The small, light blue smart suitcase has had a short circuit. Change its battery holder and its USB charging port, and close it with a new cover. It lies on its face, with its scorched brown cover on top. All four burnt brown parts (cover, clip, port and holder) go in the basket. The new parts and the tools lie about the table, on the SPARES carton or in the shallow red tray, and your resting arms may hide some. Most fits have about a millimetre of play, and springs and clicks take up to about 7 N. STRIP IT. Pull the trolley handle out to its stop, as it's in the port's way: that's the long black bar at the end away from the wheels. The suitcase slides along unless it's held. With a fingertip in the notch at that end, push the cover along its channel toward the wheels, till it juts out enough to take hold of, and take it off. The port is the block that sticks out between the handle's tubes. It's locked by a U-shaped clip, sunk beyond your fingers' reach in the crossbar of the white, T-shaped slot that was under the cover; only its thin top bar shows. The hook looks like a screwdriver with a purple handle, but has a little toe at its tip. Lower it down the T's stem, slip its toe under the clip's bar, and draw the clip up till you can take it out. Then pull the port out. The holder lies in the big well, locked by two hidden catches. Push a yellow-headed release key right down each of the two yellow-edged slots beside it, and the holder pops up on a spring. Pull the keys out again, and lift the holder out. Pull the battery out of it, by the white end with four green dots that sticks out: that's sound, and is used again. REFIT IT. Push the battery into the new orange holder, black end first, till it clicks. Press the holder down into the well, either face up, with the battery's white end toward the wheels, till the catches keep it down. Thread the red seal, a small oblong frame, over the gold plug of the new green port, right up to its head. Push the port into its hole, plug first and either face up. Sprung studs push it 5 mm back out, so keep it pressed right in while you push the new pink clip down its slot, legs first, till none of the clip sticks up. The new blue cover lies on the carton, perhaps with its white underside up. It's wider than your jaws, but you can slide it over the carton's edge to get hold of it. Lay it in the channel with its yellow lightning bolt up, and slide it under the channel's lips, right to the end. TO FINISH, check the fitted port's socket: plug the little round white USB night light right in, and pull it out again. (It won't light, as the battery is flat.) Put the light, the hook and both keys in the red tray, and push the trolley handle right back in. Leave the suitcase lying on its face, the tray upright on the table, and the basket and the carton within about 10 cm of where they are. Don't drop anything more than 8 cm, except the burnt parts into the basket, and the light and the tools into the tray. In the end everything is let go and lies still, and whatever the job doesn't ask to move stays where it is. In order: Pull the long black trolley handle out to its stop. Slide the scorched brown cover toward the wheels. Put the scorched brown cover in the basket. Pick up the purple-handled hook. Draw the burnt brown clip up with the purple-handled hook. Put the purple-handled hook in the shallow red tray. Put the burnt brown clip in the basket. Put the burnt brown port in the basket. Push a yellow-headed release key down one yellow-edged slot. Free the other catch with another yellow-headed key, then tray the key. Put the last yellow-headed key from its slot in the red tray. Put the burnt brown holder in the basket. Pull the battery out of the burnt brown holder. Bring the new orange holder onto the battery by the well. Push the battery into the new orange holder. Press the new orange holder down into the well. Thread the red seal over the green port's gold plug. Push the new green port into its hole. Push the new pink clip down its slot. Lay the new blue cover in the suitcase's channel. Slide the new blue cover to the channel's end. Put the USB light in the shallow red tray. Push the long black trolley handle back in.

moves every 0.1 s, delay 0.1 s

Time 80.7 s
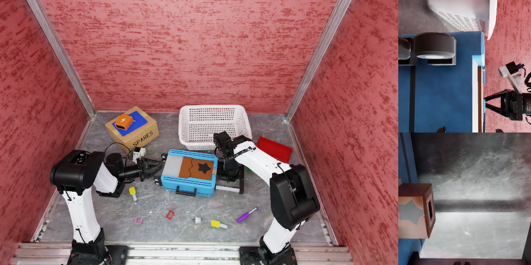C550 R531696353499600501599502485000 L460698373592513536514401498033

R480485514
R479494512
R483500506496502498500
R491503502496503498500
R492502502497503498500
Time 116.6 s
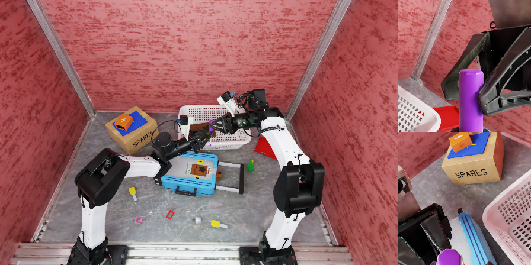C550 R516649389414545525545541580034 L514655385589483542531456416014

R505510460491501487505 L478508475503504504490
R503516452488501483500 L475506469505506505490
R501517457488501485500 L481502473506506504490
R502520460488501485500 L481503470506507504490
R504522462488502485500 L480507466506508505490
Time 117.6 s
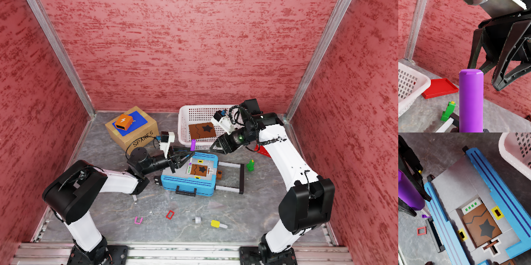C550 R516659366434574514559539571039 L494661363595490530525465409014

R506512474491503491500 L488514469507511507490
R506510476492503491500 L489520466507513509490
R505509476493503492500 L488524465507512510490
R504505479494502494500 L505527476507514511490
R505502485496502496500 L523531488507515511490
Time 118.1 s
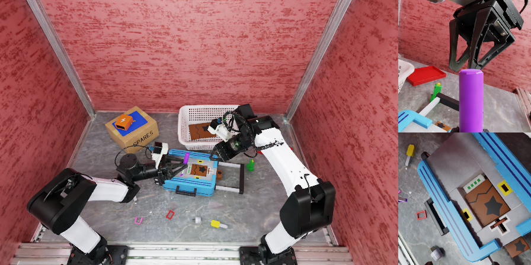C550 R516663360441580509563538568039 L490664352598494517515477404014

R505501489497502498500 L528531496504513511490
R505500490497502498500 L531532502502511510490
R504500490497502499500 L528529503501509509490
R504499490497501499500 L526527506500507508490
R503499491 L523526504499506508490
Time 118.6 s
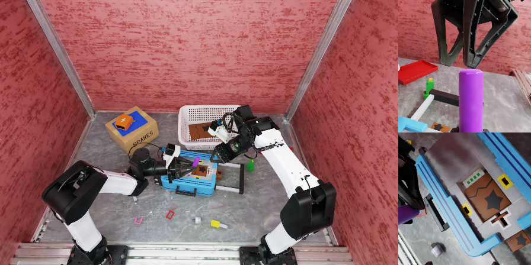C550 R517663358442581509564538566039 L500669355600500507507486401014

R502500494 L517524501498505507490
R501501497 L515522501498505506490
L513522501497504506490
L512521500497504506490
L512521499497504506490
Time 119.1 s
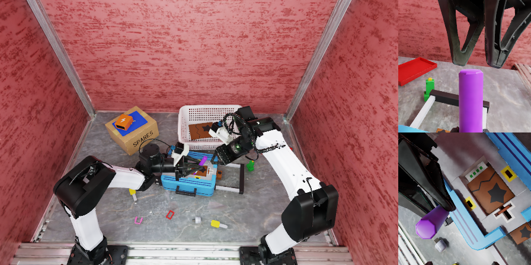C550 R517663357443582508565539565039 L505672357600504504504488401014

L511520499497504505490
L511521499497504505490
L510520499497504505490
L507519497497504505490
L505517496496503504490
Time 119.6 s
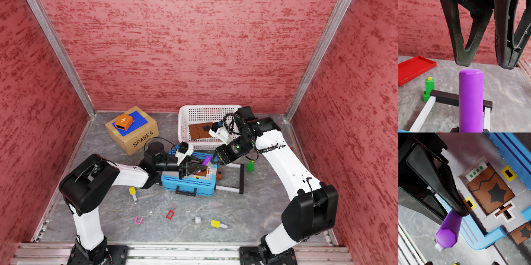C550 R517663357443582508565539565039 L508673358600505502503490401014

L504517495496503504490
L504517495496503504490
L504517495496503504490
L503514496496503503490
L501508497498502502490
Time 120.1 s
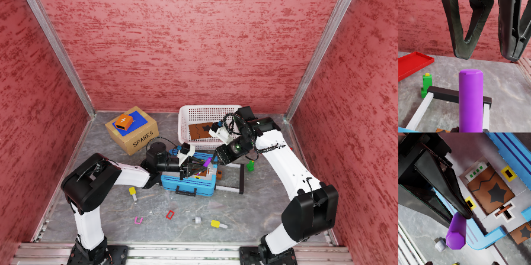C550 R517663357443582508565539565039 L509677357600508500501487401014

L500503499
hold
hold
hold
hold
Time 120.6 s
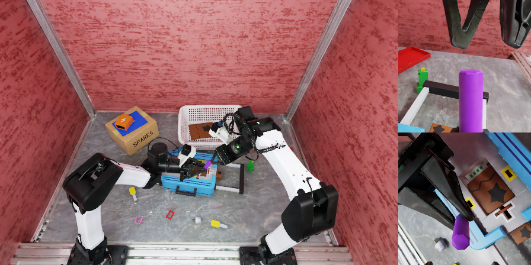C550 R517663357443582508565539565039 L509678357600509499500487401014

hold
R495506501
R490512501
R490512501
R491511503
R492509506
R492510505
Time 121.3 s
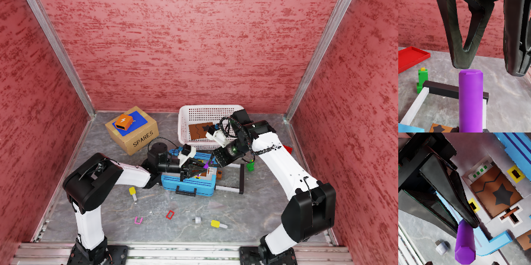C550 R514667356443582507564540565039 L509678357600509499500487401014

R492510504500501500500
R495507505
R495507505
R495509505
R494512504
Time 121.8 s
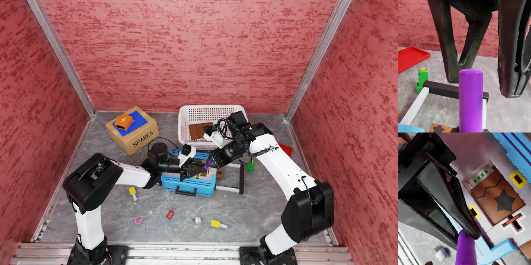C550 R512669357442581508565540565039 L509678357600509499500487401014

R494512504
R496509504
R497507504
R498505503
R499505503
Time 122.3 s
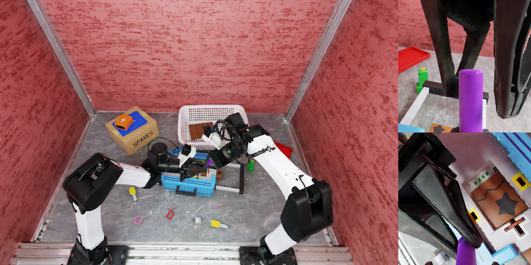C550 R511671357442581508565540565039 L509678357600509499500487401014

R499505502
R499505502
R499505502
R500503501
hold
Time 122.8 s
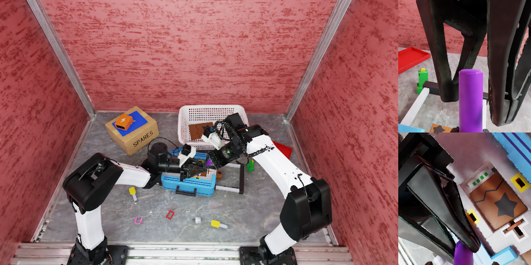C550 R511672357443582507565540565039 L509677357600509499500487401014

hold
R500500500501500501468
R500500500501500501468
R500499500500500500484
R500498500500500500493
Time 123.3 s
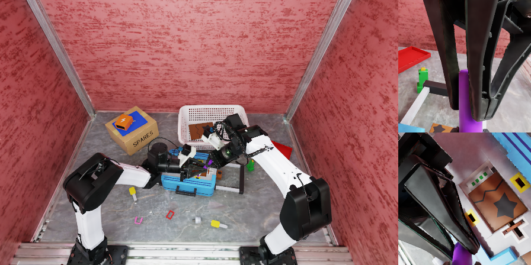C550 R511672357443582507565540565014 L509678357600509499500487401014

R500498500500500500493
R500498500500500500493
R500498500
R500498500
R500498500
R500498500
R500498500
R500498500
R500498500
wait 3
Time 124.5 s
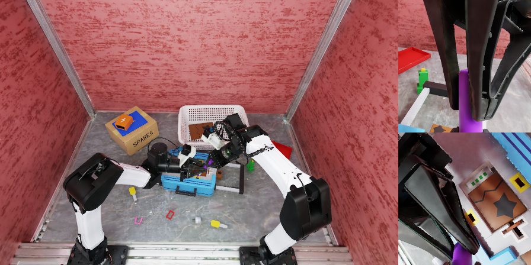C550 R511672358443582507565540565014 L509677357600509499500487401014

hold
L500500499500500500519
L500500499500500500519
L500500500499500500515
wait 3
L492500500
L484499500
L478498498
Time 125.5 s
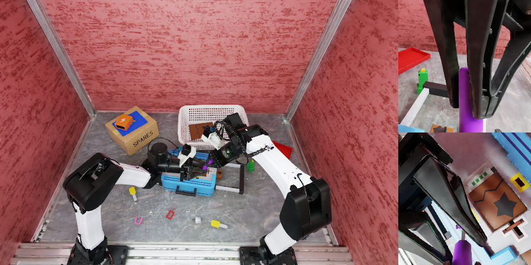C550 R511672357443582507565540565014 L508678357600509498500486401031

L473496499
R505498494503503502490 L476498502502501504469
R510494489507505503490 L480504504503502509469
R516489481510508505490 L480512507504502516488
R518480481515510507490 L479518511504502521500
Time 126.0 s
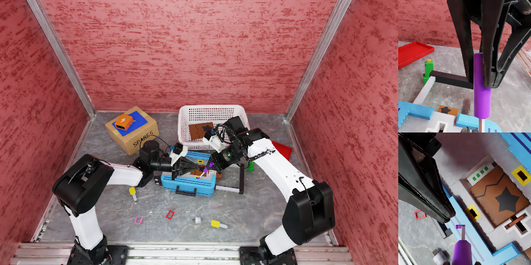C550 R513673353442581510566540564014 L500678359599515499501489401000

R521477482517513508490 L476522512504503524500
R523479483517514508490 L474528510502503526500
R526481482512516504490 L473531506501502526500
R528481481508518500490 L473532503500502525500
R526484483503517497490 L476530501499502522500
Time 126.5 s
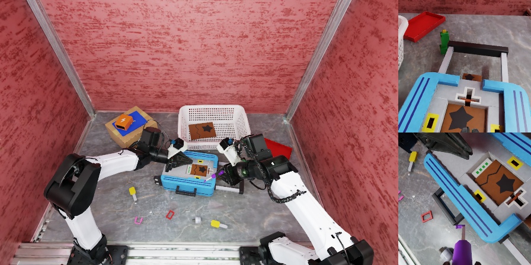C550 R520663343437571533571536560014 L493682366592539501501498400000

R529489480498521494490 L476529503499502522500
R531494479494524492490 L476531505499501523500
R526495488494527492490 L477531504498501522500
R520494499495528492490 L478529502497501519500
R509501518495529492490 L483528499496500514500
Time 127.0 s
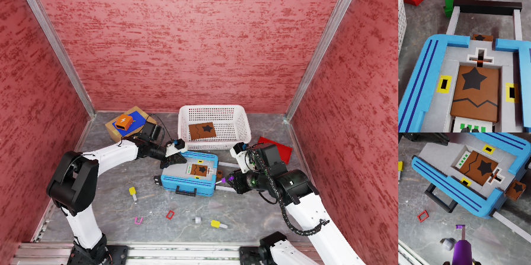C550 R527659335450575542585534540014 L487687370581558502500504400000

R501507534496530491490 L487528498496500509500
R500506533498525493490 L491523497495500506500
R497504539500523493490 L493523496495500504500
R494500542502522494490 L494524496495500503500
R491495541504519495490 L494524496495499503500
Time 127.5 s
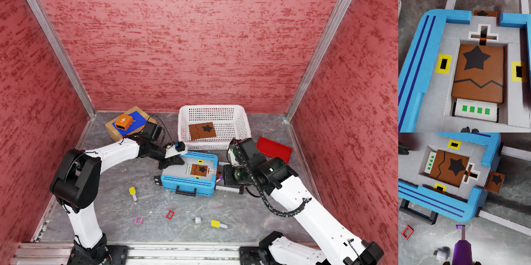C550 R524665344469585542595527514014 L485692370578563501499504400000

R490498540500517492490 L489533493493498507500
R493500536495517489490 L485540490490497511500
R492501535492516487490 L486536491491497510500
R496506529490514485490 L488528491492498507500
R503507517492511486490 L489526491492498507500
